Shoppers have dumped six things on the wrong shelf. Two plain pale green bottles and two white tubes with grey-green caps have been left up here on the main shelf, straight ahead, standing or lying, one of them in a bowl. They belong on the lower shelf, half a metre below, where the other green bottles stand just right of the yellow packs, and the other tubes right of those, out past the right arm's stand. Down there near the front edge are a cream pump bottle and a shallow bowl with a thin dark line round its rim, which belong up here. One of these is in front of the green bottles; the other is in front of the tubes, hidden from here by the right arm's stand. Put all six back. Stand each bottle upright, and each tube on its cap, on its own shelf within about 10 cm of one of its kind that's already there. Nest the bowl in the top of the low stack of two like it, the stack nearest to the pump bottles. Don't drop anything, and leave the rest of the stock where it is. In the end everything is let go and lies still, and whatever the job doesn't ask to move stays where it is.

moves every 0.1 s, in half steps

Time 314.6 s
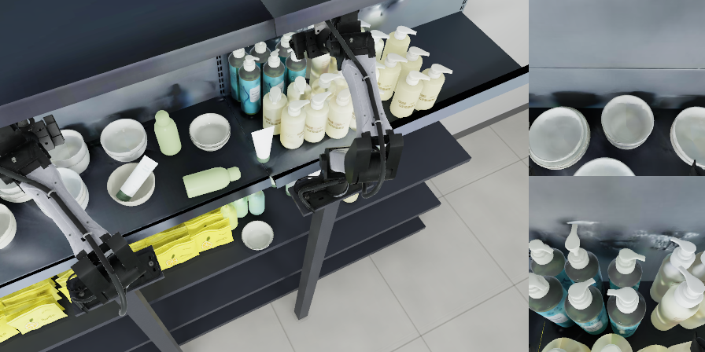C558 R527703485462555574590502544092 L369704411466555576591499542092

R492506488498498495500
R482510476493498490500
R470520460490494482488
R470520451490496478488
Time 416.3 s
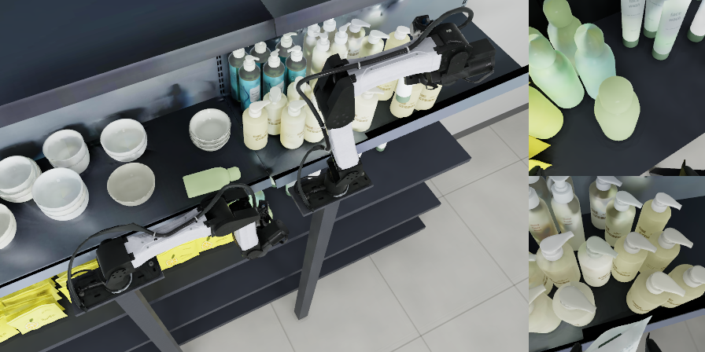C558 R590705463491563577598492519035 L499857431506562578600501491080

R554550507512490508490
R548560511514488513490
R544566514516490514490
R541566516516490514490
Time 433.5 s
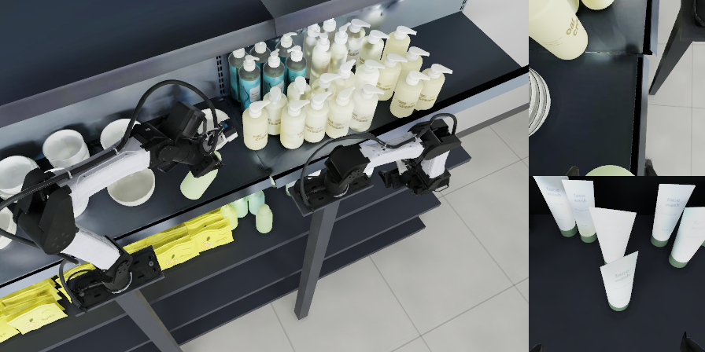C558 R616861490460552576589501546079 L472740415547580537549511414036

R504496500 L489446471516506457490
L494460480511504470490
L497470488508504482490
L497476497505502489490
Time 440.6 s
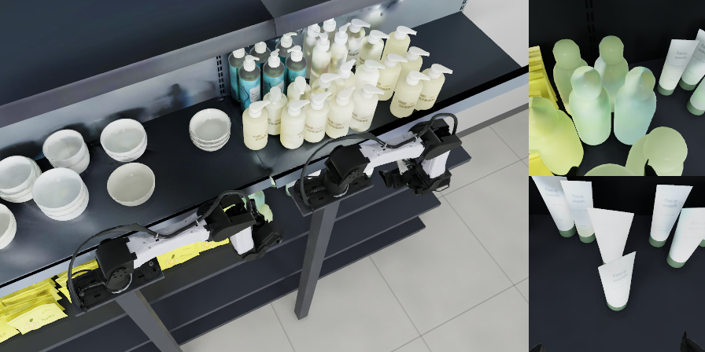C558 R616860490461552576589500546079 L489860440489542590599496514036

L472544522505492509490
L474536514504494511490
L473528510504496511490
L473522510504496511490
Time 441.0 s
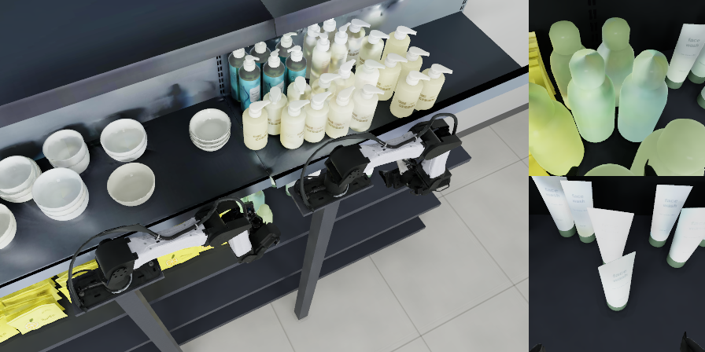C558 R616860490461552576589500546079 L487867442489543590599497513036

L473520507502494510490
L476512509504494511490
L479508508505494509490
L478508510505494509490
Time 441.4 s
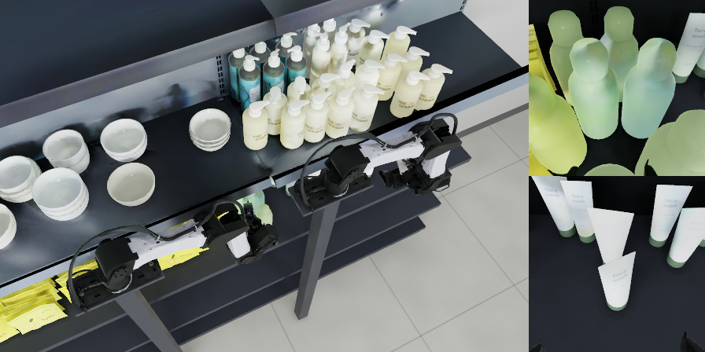C558 R616860490461552576589500546079 L486870442489543589599498513036

L476510509505494509490
L473512510504494511490
L474510508504494511490
L475504506504494511490
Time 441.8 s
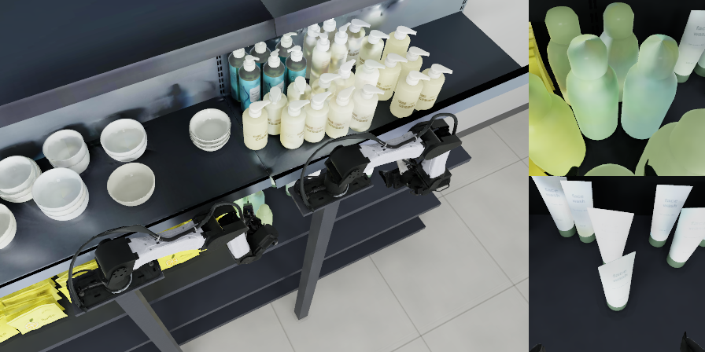C558 R616860490461552576589500546079 L486871442490543590599498513036

L474504504505494509490
L474504504502494510490
L474504504502492510490
L474504504503492508490
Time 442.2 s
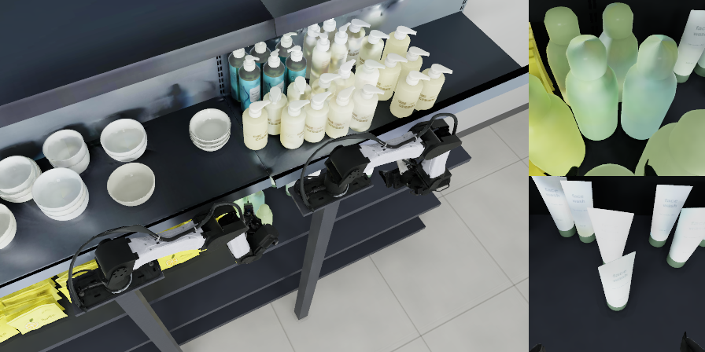C558 R616860490461552576589500546079 L487871443489543590599498513036

L472504503503494508490
L473504501505494509490
L473504501503494508490
L473504501503494508490
L473504501503494508490
L473504501503494508490
L473504501503494508490
L473504501503494508490
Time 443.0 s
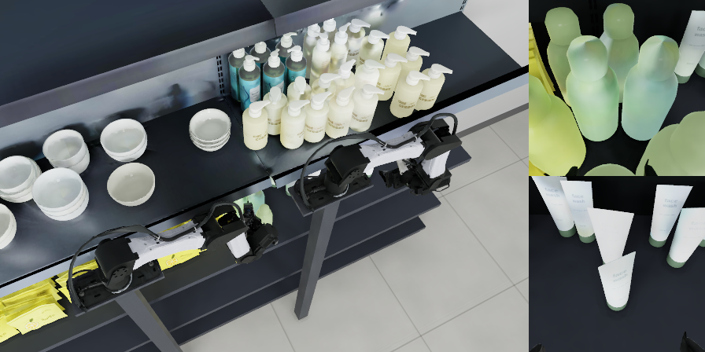C558 R616860490461552576589500546079 L486871443489543590599498513036

L476504500503494508490
L480504500503496508490
L487504499501498507490
L490504498
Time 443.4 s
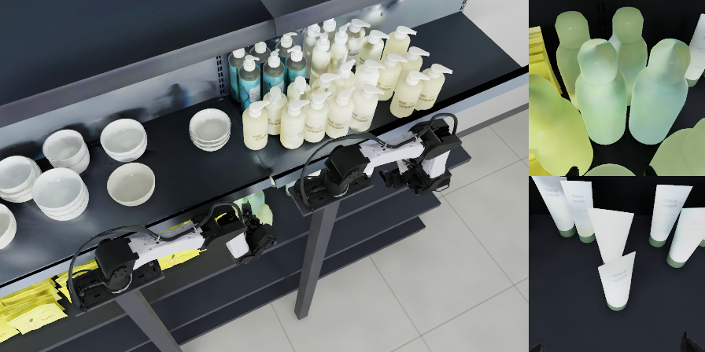C558 R616860490461552576589500546079 L484871443487542590599499515036

L492504498
L493504497
L493504497
L493504497
L493504497
L495504498
L495504498
L495504498
L498504499499500502490
L501504498498500499490
L501504498498500499529
L501504498498500499529
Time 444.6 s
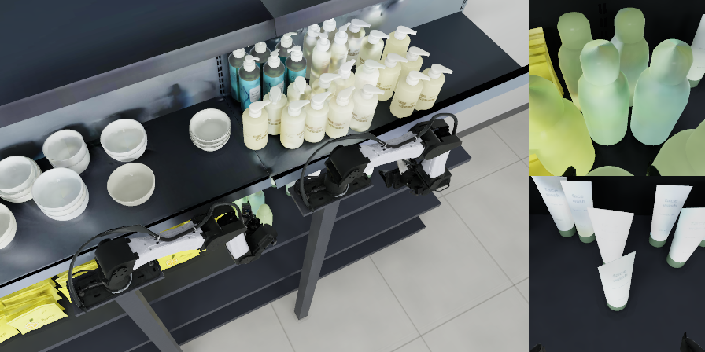C558 R616860490461552576589500546079 L484871443486541590599500516052

L501504498498500499523
L503504497
L505504498
L505502498
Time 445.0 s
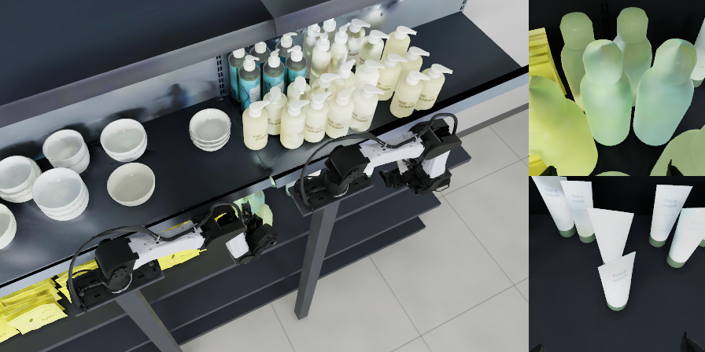C558 R616860490461552576589500546079 L483871443485541590599501516064

L508492486
L509484471
L512462450
L531432442503502493500
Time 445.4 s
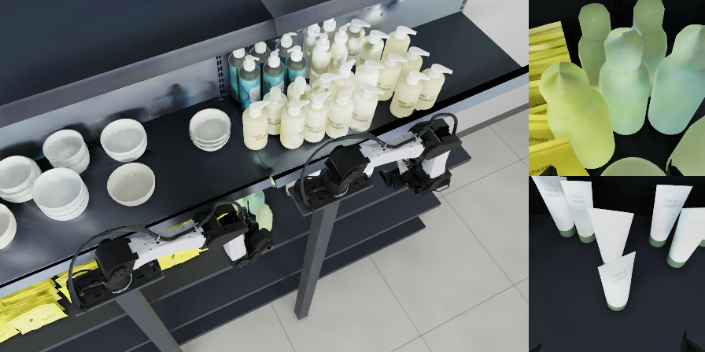C558 R616860490461552576589500546079 L479871438483543589599505516064

L540428441504502491500
L540434452505500489500
L532446464506498487500
L527458479506496487500
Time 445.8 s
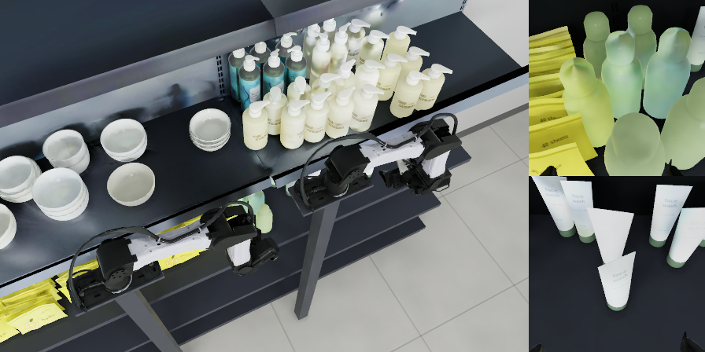C558 R616860490461552576589500546079 L481865429484542589599506515064

L522450471505498489517
L518436460505498489517
L527440470506500487508
L534452489506498483500
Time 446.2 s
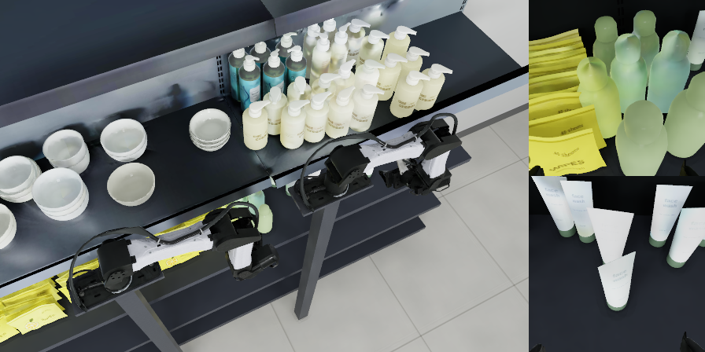C558 R616860490461552576589500546079 L481861424483542589599506516080

L529468500504498486500
L522474501502498490500
L522476501502500492500
L523474502502500492500
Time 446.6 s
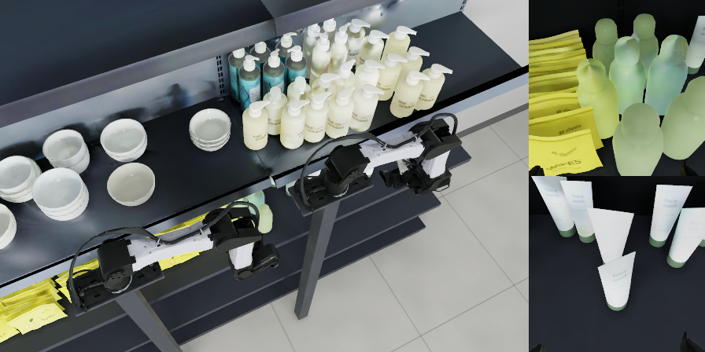C558 R616860490461552576589500546079 L481860424483541589598504517080

L524474500502502492500
L523474502502502492500
L525474503502502492500
L530474503502502492500
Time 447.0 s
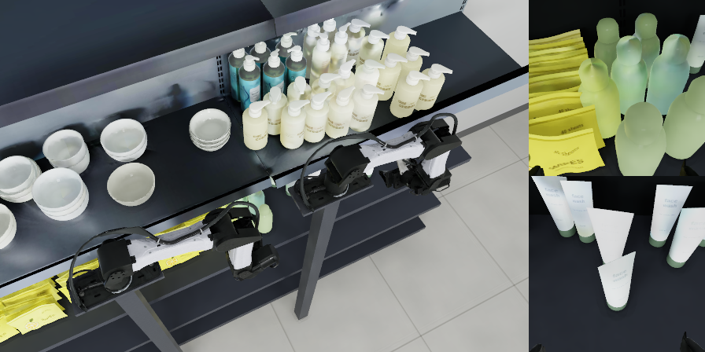C558 R616860490461552576589500546079 L480860423483541589598505517080

L530474503502502492500
L529474504502502490500
L530474503502502492500
L528474502502502492500
L527474504502502492500
L527474504502502492500
L528474502502502492500
L528474502502502492500
L527474504502502492500
L528474502502502492500
L528474502502502492500
L528474502502502492500
L527474504502502492500
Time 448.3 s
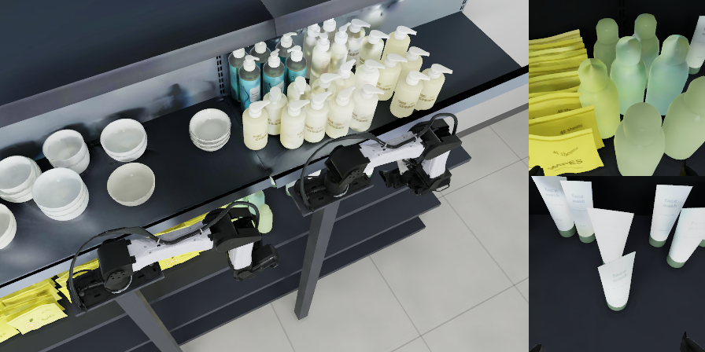C558 R616860490461552576589500546079 L480860423483541589598504517080

L527474504502502492500
L525478503502502492500
L522484501
L518486499
